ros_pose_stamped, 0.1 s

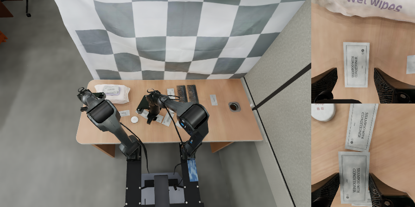R 198 34 50, -2 0 -100, 91 -41 -2, 46. L 222 375 36, 0 0 -100, 5 -100 0, 60. Camera -174 29 940, 46 0 -89, -1 -100 0
right_pose: {position: {x: 0.1981, y: 0.0336, z: 0.0499}, orientation: {x: -0.839, y: -0.544, z: 0.011, w: 0.006}}
right_gripper: {position: 0.0456}
left_pose: {position: {x: 0.2216, y: 0.3751, z: 0.0361}, orientation: {x: -1.000, y: -0.026, z: 0.001, w: 0.001}}
left_gripper: {position: 0.0598}

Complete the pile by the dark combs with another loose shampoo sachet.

right_pose: {position: {x: 0.2335, y: 0.0109, z: 0.0599}, orientation: {x: -0.895, y: -0.446, z: 0.004, w: 0.005}}
right_gripper: {position: 0.0349}
left_pose: {position: {x: 0.2215, y: 0.3750, z: 0.0362}, orientation: {x: -1.000, y: -0.027, z: 0.002, w: 0.001}}
left_gripper: {position: 0.0607}
